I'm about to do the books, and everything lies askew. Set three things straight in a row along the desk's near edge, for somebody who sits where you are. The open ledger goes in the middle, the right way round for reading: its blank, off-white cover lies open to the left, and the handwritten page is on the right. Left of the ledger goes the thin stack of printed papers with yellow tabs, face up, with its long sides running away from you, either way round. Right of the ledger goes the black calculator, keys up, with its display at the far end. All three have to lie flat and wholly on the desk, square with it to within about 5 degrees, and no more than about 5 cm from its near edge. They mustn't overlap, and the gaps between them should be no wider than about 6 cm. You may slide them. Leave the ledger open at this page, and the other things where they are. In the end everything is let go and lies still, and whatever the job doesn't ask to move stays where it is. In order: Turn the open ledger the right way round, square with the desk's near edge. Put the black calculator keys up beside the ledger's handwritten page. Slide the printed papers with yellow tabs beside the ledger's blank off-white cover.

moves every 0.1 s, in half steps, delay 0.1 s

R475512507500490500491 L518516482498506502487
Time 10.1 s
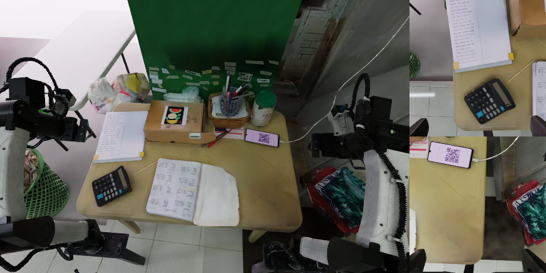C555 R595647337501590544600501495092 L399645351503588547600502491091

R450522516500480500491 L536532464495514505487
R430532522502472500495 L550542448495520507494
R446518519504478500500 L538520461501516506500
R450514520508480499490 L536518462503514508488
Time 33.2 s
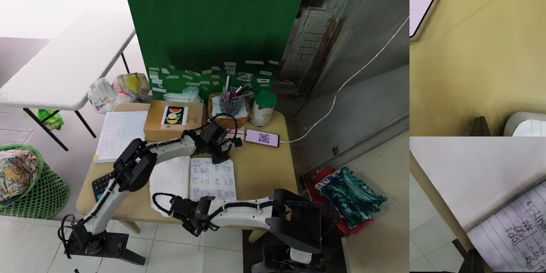C555 R493718301486597520557491582000 L531716369565575513512507401000

R504500496 L496502502
R504500496
R504500496
R504500496
R504500496
R504500496
R502500500 L498502496
R502500504 L497502492
R501500506 L497502490
R499500508 L495502491
R499500506 L493504491
R498500504 L493504489
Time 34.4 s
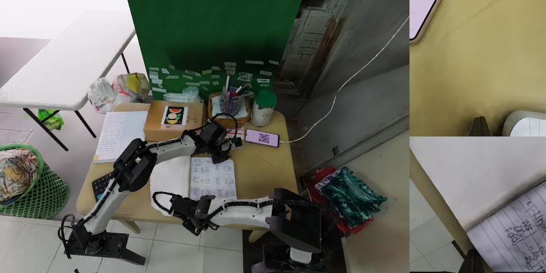C555 R493718302486597520557491582000 L532715369566574514512507401000

L491506489
L491504489
L491504489
L490504487
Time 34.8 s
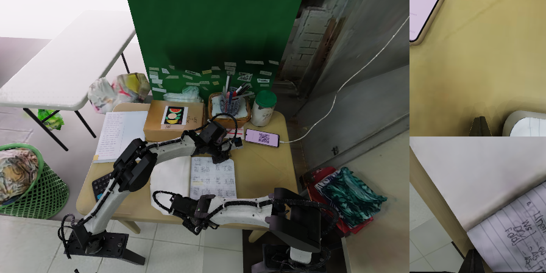C555 R493718302486597520557492582000 L532715369566574514512508401000

L490504487497498506500
L490504487497498506500
L491504489497498506500
L493502489496500504500
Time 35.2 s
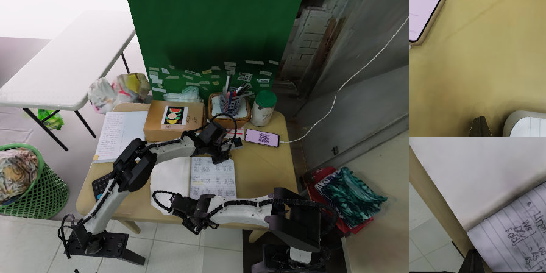C555 R493718302486597519556492582000 L531715369566573515513509401000

L495504489
L497504490
L497504490
L497502490
L497504490
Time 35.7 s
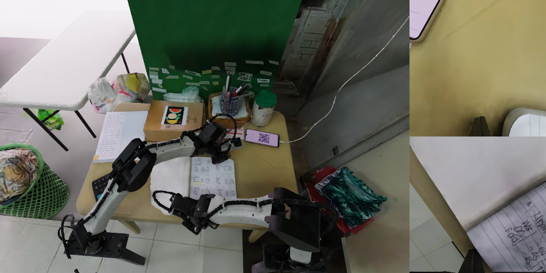C555 R493718302486597519556492582000 L531715369566574515513509401000

L499504490
L499504492
L501504492
L501502492
L501502494
L501504494
L501504494
L501502494
L501502494
L501502494
L501504494
L502502496
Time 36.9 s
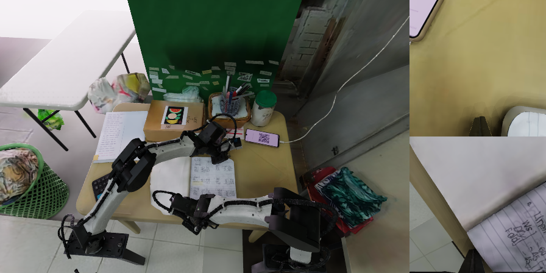C555 R493718302486597519556492582000 L531715369565574515513508401000

L500502496
L502502496
L502502498
L502502498
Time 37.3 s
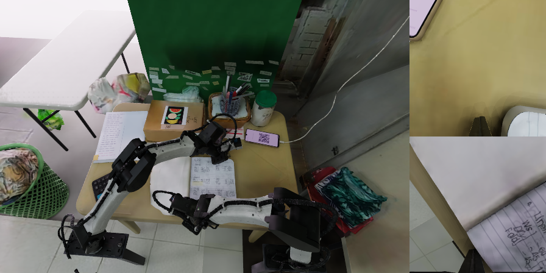C555 R492718302486597519556492582000 L531715369565575515513508401000

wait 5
R502500502 L502502496
R500500504 L501502494
R502500504 L501502490
R501500506 L501502488
R503500506 L501502490
R503500506 L501502490
R503500506 L501502490
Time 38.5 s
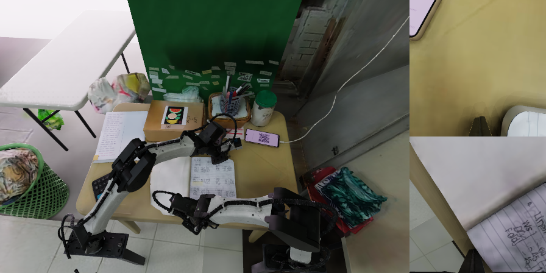C555 R492718302486597519556492583000 L530715368565575515513508401000

R503500506 L499502490
R503500506 L499502490
R502500504 L501502490
R502500504 L501504490
R502500504 L501504492
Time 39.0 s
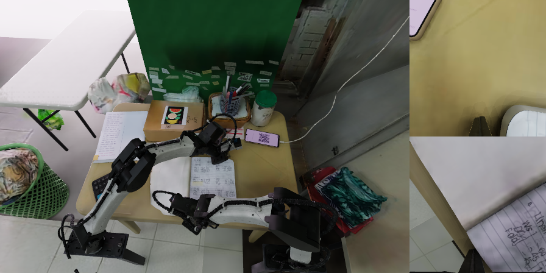C555 R492718302486597518556493583000 L530715368565575515513508401000

R502500504 L501504492
R500500504 L501504492
R500500504 L501504490
R500500504 L501504492
R500500504 L501502492
R497500506 L505502491
R493500507 L509504491
R491500509 L513504490
R489500509 L515504490
R493500507 L515504492
R497500506 L511504495
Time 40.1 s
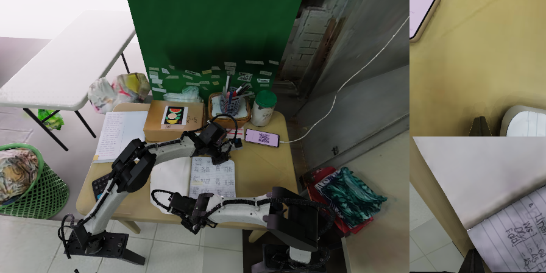C555 R491718303485597518556493582000 L532714367565574514513507401000

L506506499
L502508504
L503508506
L503508506
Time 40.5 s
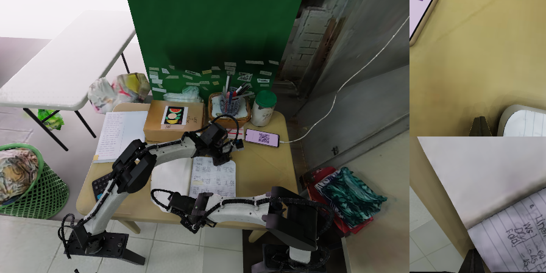C555 R491718303485597518556493582000 L532714366565574514512507401000

L503508506
L503508506
L501510508
L501510508
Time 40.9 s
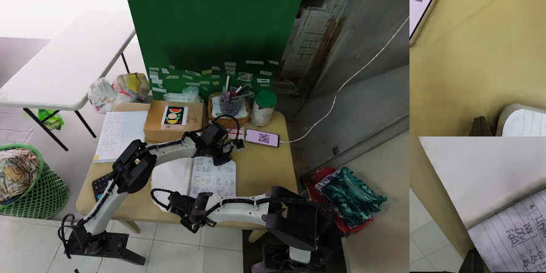C555 R491718304485597518557493582000 L533714366565575513512507401000

L501510508
L499508506
L499508506
L499508506
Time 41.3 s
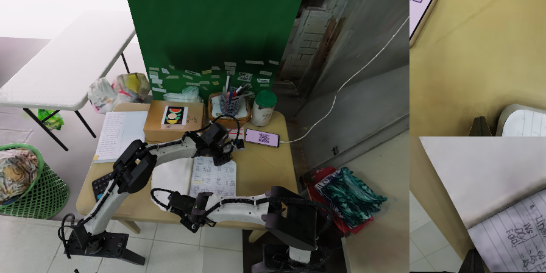C555 R491718304485597519557493582000 L533714366565574513512507401000

L499508506
R500490484 L500492514
R500478470 L501478524
R504448467 L491452523
R506418465 L480426520
R527394471493500505514 L454404518502496502514
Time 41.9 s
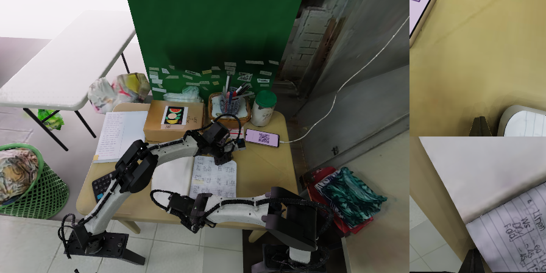C555 R493716304490597522557487581000 L533714366564576511512505401000

R545376474491500509508 L429382514500494504507
R567396474485502510513 L407380513499492506509
R577424471481502508506 L397380518500490504500
R585454466478498505506 L394386527504490502504
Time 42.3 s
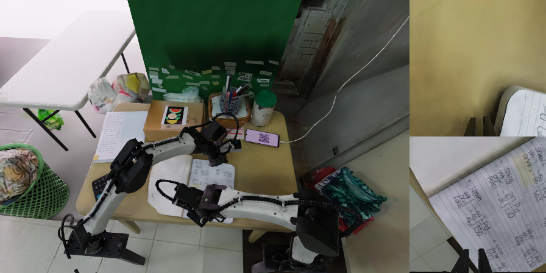C555 R503699309489596526563486576015 L520712360553585501514493401011

R567482454476492501500 L426394535511492495500
R563484452474492503511 L430394539515492494509
R561478453475492507511 L430392537515494494509
R571472453473492509506 L417388534513492494505
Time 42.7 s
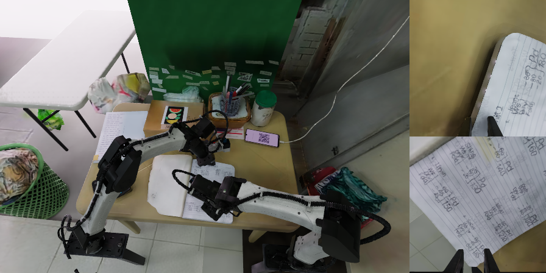C555 R514697311494597525565485574026 L510711357546589496517487402020

R551474452473490511500 L434390542519494490500
R548478450473490511510 L430394540519494492508
R552482449473488511510 L426400535517494494508
R567480452471490509506 L413404528514494496505
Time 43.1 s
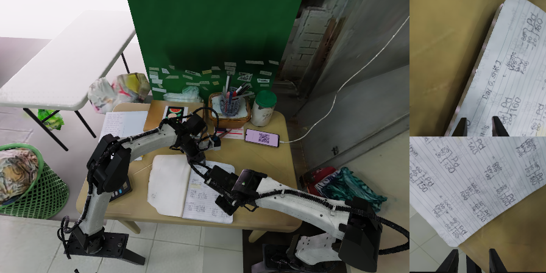C555 R528692313496597522568487572035 L497707356541591492522482404027

R547480452473490513500 L430406535517494494500
R543482453475488513510 L428408535517496494507
R547484454475488513510 L423414529517496494507
R560482459476490515506 L408416523516496496500
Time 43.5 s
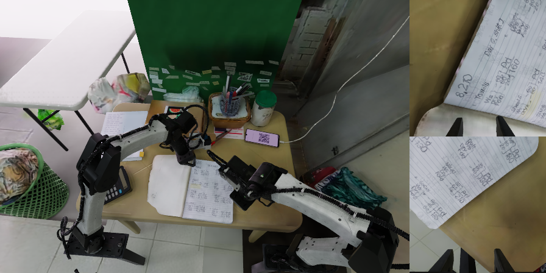C555 R540688315498598520571488569045 L486704354536593488526478406034

R539484457478488517500 L425418529517496494500
R535486458478486517509 L427420529519496494505
R534486464478486519509 L422426525518498496505
R547482472480490520505 L408430519516498498500
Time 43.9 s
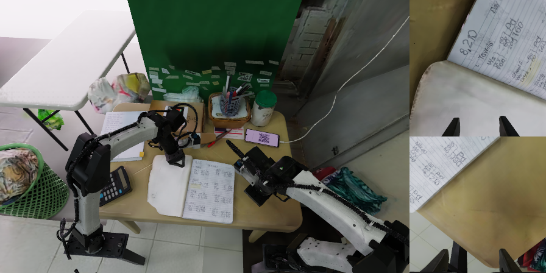C555 R550686317500599517573489567054 L477702353533593485529475408039

R525482469484486522500 L422430525519498494500
R517478474489482523508 L420434524519498494500
R516474482489484525508 L416438520520498496500
R530468494491488527505 L405440517518498496500
